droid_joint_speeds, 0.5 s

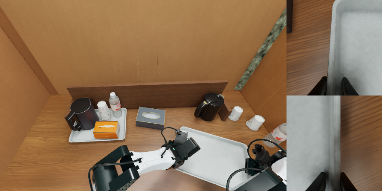R joints -64 77 48 -50 -13 -40, 141 -459 98, 29 -7 -95, -38 -92 -5, 13. L joints -65 114 74 -16 -27 -37, 273 -151 91, 63 -26 -73, -34 -94 4, 15. Camera -43 31 820, 69 0 -73, -2 -100 -2

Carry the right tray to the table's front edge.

[0.56, -0.22, -0.15, 0.01, 0.08, 0.33, 1.00, 0.12, -0.36, -0.47, 0.07, -0.05, -0.08, 1.00]
